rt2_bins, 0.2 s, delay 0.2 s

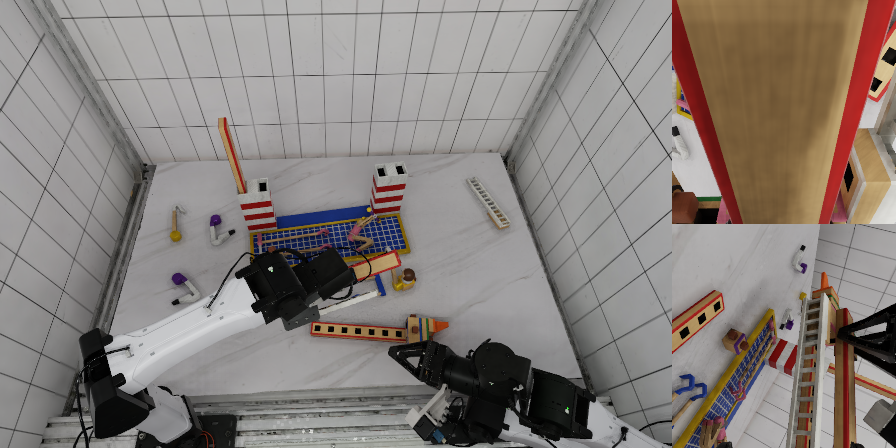R 94 -127 205, 42 82 -38, -4 43 90, 53. L 217 64 210, 45 4 -89, -84 -31 -44, 31. Camera -99 -2 933, 55 -2 -83, -4 -100 0

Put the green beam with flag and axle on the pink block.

0 128 128 128 128 128 128 111 130 129 131 148 121 107 255
